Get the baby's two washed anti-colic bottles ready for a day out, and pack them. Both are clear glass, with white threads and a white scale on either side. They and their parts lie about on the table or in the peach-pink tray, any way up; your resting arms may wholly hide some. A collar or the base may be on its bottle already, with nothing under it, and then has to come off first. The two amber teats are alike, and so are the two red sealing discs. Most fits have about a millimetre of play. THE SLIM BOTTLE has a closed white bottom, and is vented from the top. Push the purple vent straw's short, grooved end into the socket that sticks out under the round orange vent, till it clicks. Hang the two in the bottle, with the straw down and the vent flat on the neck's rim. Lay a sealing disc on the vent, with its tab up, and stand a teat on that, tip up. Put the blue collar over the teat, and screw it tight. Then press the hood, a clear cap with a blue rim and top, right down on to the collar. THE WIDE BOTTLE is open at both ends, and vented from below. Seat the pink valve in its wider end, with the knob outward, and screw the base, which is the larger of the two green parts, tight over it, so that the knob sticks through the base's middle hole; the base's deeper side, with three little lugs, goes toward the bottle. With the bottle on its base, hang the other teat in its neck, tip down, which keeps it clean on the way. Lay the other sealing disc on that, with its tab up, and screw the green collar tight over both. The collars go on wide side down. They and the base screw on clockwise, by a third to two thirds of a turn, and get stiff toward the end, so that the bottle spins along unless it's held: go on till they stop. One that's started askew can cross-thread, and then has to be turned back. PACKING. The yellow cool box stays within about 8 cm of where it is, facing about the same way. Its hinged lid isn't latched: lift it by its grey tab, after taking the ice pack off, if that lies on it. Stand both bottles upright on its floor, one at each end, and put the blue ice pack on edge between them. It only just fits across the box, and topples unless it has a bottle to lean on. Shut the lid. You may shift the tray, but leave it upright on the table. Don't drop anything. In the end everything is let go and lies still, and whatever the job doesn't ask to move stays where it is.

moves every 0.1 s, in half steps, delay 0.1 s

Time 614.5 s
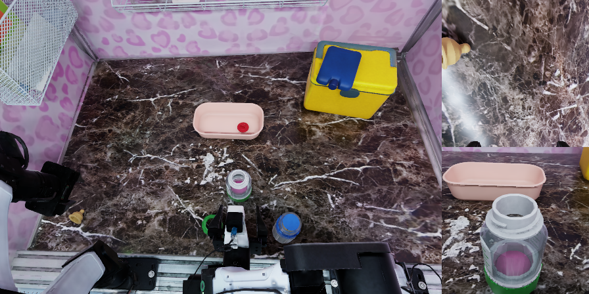C562 R501652291505526596600499496081 L400637299502596527529474592050

L484518485495448483500
L486516486494450485500
L486518484494448485500
L487518482494448485500
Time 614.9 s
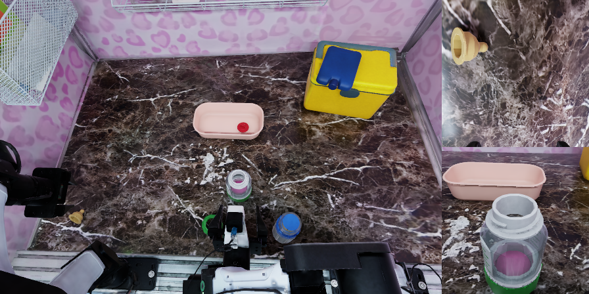C562 R501652291505526596600499496081 L397640298502597526502474597050

L487518482495448483500
L487518482495448483500
L489518482495448483500
L489518480494448485500
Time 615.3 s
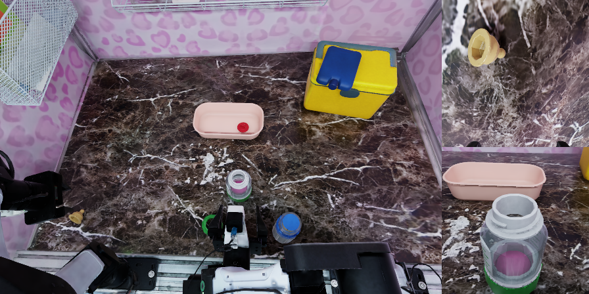C562 R501652291505526596600499496081 L394642295502597525474477594050

L491516480494448485500
L491516478495446483500
L491518478495446483500
L492518476495446483500
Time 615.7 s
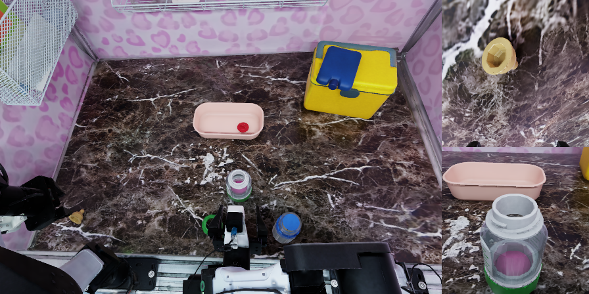C562 R501652291505526596600499496081 L391644293502597524448480583050

L494518477495448483500
L496516477495448483500
L496518477495448481500
L498518477495450481500
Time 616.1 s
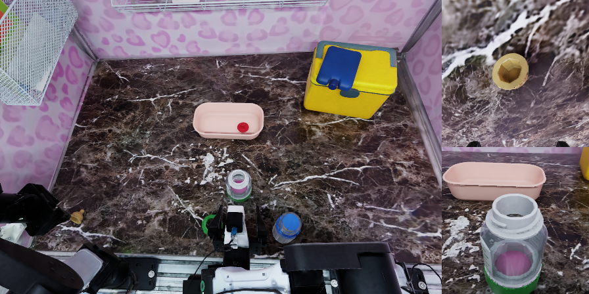C562 R501652291505526596600499496081 L388646290502597524426485566050

L503514482494464485500
L505512485496468487500
L505510485496468487500
L505512483494468487500
